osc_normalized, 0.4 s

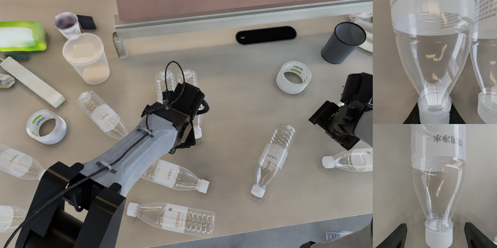R 329 -431 31, 26 -35 -90, -81 -59 0, 74. L 359 9 22, 26 0 -97, 1 -100 0, 29. Camera 101 10 700, 40 -6 -91, -14 -99 0

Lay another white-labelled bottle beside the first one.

[0.008, -0.001, 0.006, 0.000, 0.000, 0.000, -0.61, -0.002, 0.002, -0.002, 0.000, 0.000, 0.000, 0.68]
